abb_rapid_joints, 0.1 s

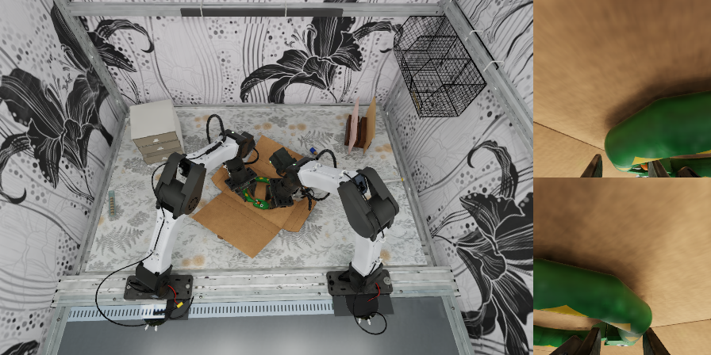R joints 35 109 67 -36 -23 114, 271 -37 27, -5 44 -90, -97 -23 -5, 34. L joints -31 132 104 -73 27 -60, 299 40 26, -38 -26 -89, 53 -85 3, 34. Camera -151 1 936, 50 -3 -87, -3 -100 2
T_ROB_R: MoveAbsJ [34.8,108.5,67.4,-36.0,-23.4,114.1], vmax, fine, tool0;
T_ROB_R: g_MoveTo 33.6;
T_ROB_L: MoveAbsJ [-31.1,132.2,103.6,-73.1,26.9,-59.9], vmax, fine, tool0;
T_ROB_L: g_MoveTo 33.6;

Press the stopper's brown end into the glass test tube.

T_ROB_R: MoveAbsJ [34.7,109.6,67.5,-37.8,-23.6,114.6], vmax, fine, tool0;
T_ROB_R: g_MoveTo 33.7;
T_ROB_L: MoveAbsJ [-31.1,132.6,103.5,-73.3,25.0,-59.7], vmax, fine, tool0;
T_ROB_L: g_MoveTo 34.3;
